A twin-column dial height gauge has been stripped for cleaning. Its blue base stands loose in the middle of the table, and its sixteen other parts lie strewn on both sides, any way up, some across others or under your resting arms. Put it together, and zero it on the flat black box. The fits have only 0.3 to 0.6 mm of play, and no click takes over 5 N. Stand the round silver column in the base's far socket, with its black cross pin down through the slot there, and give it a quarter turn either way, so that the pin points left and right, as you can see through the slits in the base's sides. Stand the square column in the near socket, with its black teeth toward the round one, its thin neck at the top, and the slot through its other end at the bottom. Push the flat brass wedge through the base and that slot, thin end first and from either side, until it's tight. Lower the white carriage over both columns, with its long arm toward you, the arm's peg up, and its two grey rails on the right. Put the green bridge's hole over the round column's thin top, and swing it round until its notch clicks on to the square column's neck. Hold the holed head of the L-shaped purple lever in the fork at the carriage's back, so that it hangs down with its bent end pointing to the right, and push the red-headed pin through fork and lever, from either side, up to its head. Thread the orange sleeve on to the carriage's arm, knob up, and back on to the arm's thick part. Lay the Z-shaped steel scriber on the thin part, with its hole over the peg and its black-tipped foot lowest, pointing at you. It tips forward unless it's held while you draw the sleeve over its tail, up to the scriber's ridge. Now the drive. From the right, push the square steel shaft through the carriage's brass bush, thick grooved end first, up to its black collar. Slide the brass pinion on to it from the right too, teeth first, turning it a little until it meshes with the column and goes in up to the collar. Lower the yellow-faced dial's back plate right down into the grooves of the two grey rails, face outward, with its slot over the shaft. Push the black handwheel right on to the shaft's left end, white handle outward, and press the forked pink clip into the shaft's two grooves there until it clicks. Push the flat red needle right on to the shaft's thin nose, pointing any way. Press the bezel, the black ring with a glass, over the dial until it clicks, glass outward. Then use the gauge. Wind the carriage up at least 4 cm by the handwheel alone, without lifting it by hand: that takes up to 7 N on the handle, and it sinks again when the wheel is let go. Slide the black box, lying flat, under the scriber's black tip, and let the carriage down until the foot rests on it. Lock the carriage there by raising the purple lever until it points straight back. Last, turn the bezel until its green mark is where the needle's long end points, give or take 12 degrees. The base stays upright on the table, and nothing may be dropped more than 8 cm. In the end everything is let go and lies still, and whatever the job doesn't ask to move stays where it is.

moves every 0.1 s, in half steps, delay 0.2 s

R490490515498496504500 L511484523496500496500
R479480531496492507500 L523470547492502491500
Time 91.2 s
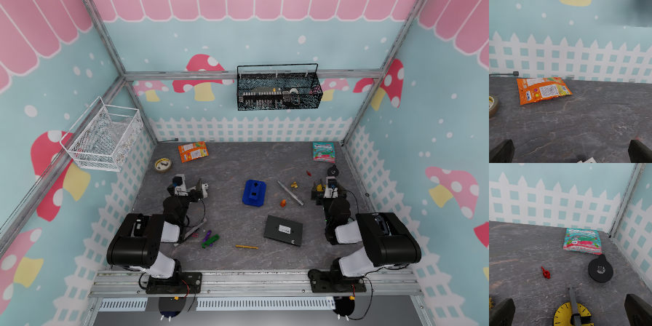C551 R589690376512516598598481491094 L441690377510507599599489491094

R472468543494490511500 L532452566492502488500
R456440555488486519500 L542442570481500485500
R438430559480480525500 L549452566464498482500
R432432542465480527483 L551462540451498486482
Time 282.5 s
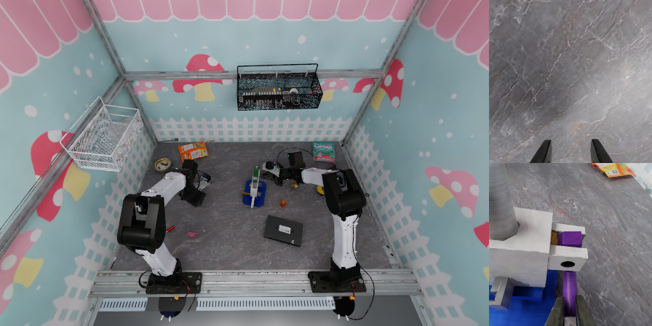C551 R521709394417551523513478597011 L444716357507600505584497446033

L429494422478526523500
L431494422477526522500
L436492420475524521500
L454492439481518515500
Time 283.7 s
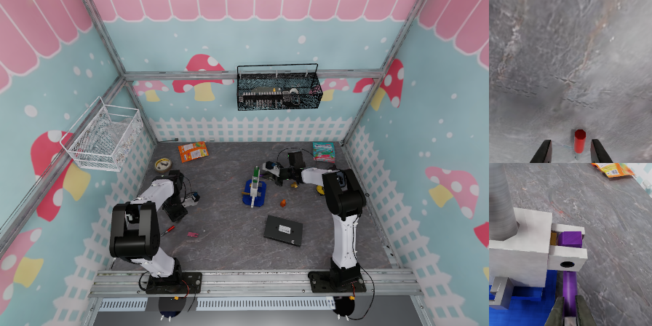C551 R521709394417551523514478597011 L424716338484598486569500428033

L483490461489504505500
L485490464490504504500
L490490469491502503500
L494490473493502501500
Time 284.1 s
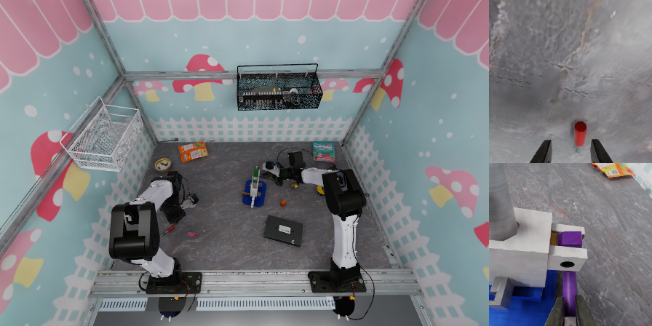C551 R521709394417551523514478597011 L422716336482597483567500426033

L495490474493500501500
L495490474493500501500
L496490476
L496492479
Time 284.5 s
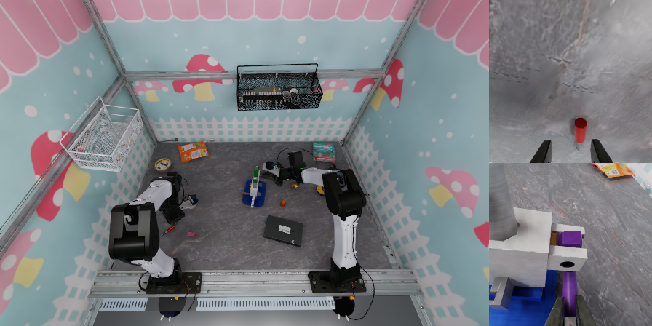C551 R521709394417551523514478597011 L421716335481597483567499425033

L498496486
L497498491
hold
hold
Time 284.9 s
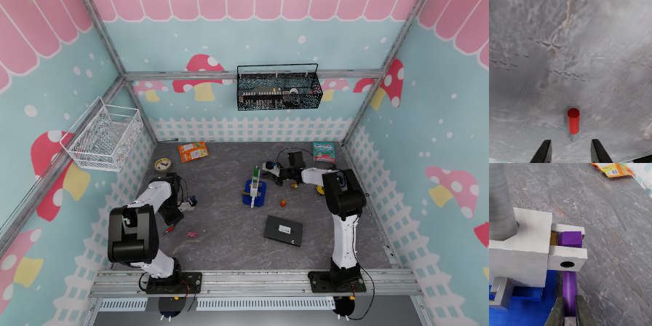C551 R521709394417551523514478597011 L421715333481596480567498426033

hold
hold
L500512500503498500500
L499522499501496501500
L497528500
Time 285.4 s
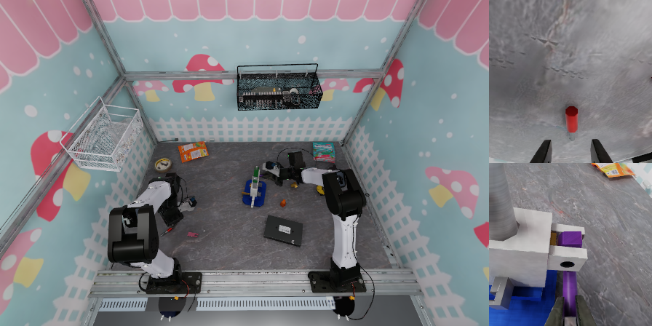C551 R521709394417551523514478597011 L421715332481596480567497426033

L496526507504496502500
L495524510504496502500
L497526508
L497526508
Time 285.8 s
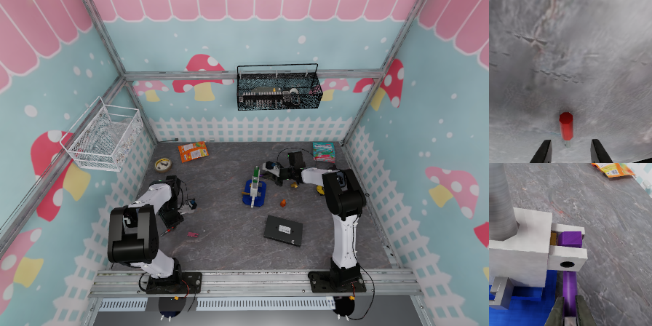C551 R521709394417551523514478597011 L421718331481596479567498426033

L496528507
L496526507
L496520507
L498514507
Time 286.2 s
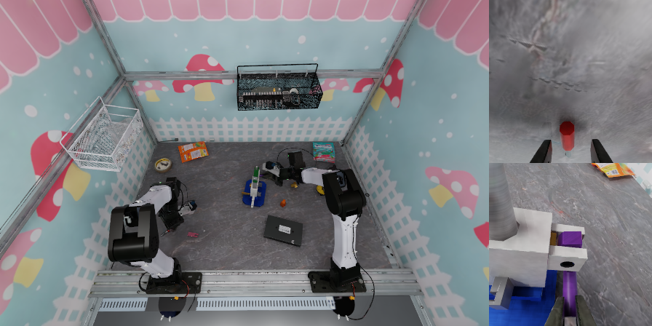C551 R521709394417551523514478597011 L420721330481596480568498426033

L498512507
L500510506
L500510506
L500510503
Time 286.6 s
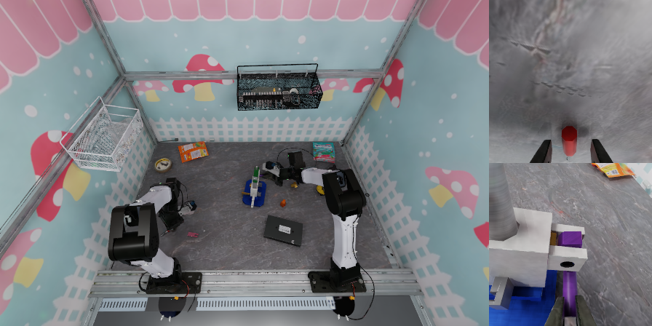C551 R521709394417551523514478597011 L420721331481596480568499426033

L500506503
hold
hold
L500500500500498500467
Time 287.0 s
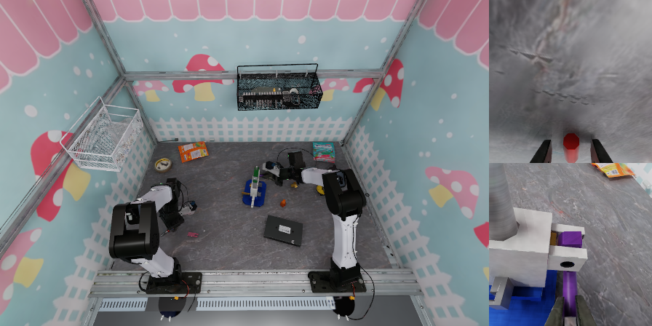C551 R521709394417551523514478597011 L420722331481596480568498426033

L500500500500498500467
L500500500500498500486
L500500500500500500490
L500500500500500500490
